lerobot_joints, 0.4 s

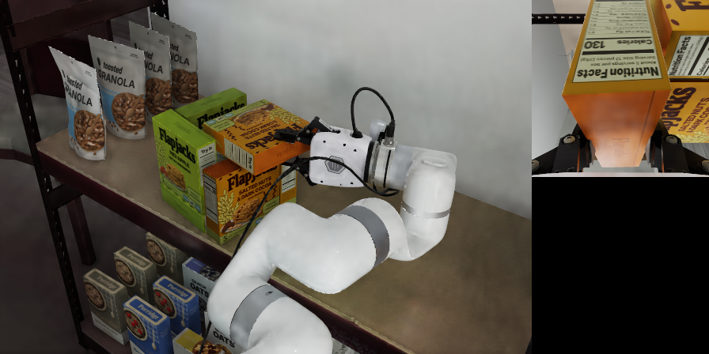R joints -7 37 -121 87 115 -7, 544 212 182, -32 95 0, 0 0 -100, 40. Camera -213 -326 744, 66 50 -56, 60 -80 0
{"j1.pos": -6.7, "j2.pos": 37.0, "j3.pos": -120.7, "j4.pos": 87.3, "j5.pos": 114.8, "j6.pos": -6.8, "grip.pos": 45}

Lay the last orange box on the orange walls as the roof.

{"j1.pos": -6.5, "j2.pos": 36.5, "j3.pos": -119.2, "j4.pos": 87.0, "j5.pos": 114.7, "j6.pos": -7.7, "grip.pos": 72}
